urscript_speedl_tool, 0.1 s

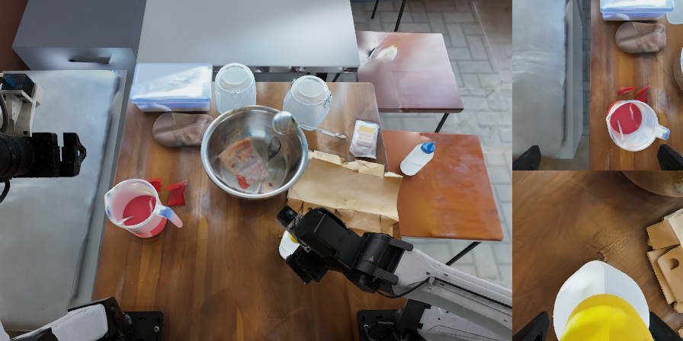R 111 765 164, -32 90 30, 66 -1 75, 79. L -334 537 270, 0 88 48, 100 0 1, 95. Camera 861, 1 91 41, 100 -1 0

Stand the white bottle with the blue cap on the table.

speedl(in_tool([0.031, 0.008, -0.153, -0.04, 0.03, 0.06]), a=5) # right
rq_move(25) # right
speedl(in_tool([0.000, 0.000, 0.000, 0.00, 0.00, 0.00]), a=5) # left
rq_move(0) # left
